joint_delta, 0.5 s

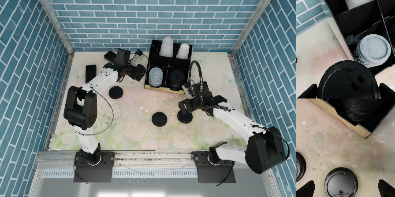R joints 23 71 43 -30 -1 -3, 279 -182 97, 45 22 -87, 44 -90 0, 94. L joints -20 106 81 -21 13 14, 462 91 153, 55 -44 -71, -63 -78 0, 88. Camera -139 46 936, 47 -1 -88, 0 -100 1

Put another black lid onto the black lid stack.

R522407387521510518501 L429533553469466470498
